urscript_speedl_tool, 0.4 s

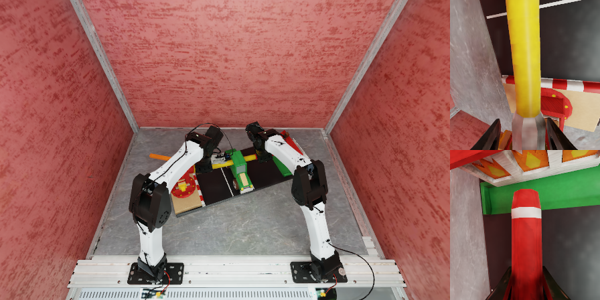R 203 802 618, 25 88 40, 28 33 -90, 28. L -97 739 506, -16 94 31, 22 34 -91, 49. Camera 886, 1 78 63, 100 -1 0

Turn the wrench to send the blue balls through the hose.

speedl(in_tool([0.000, 0.000, 0.000, 0.00, 0.00, 0.00]), a=5) # right
rq_move(255) # right
speedl(in_tool([-0.028, -0.074, -0.175, 0.20, 0.22, 0.08]), a=5) # left
rq_move(122) # left
